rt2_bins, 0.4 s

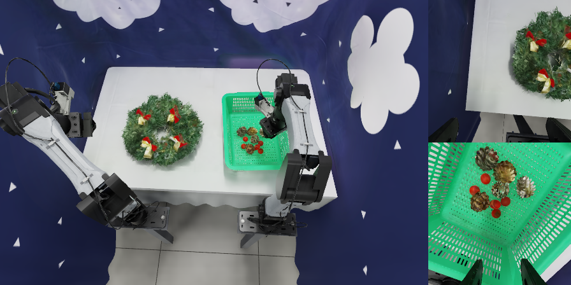R 284 -229 167, 8 5 -100, 56 -83 1, 41. L 200 375 300, 48 2 -87, 9 -100 2, 92. Camera -171 -43 953, 46 2 -89, 4 -100 1

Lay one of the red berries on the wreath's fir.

0 128 131 82 124 141 149 155 117 144 128 127 124 129 0
